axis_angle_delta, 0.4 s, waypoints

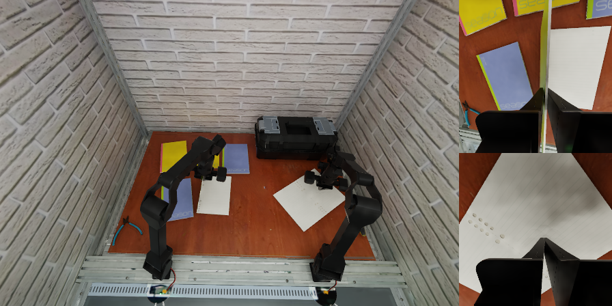R 352 -393 39, 2 0 -100, -25 -97 0, 0. L 334 171 138, 9 19 -98, -5 -98 -19, 1. Camera -122 52 890, 63 0 -78, 1 -100 1

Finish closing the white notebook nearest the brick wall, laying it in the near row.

right position: 0.0 0.0 0.0; rotation: 0.14 0.46 0.88 0.1
left position: 0.0 -0.5 0.0; gripper: 4.7
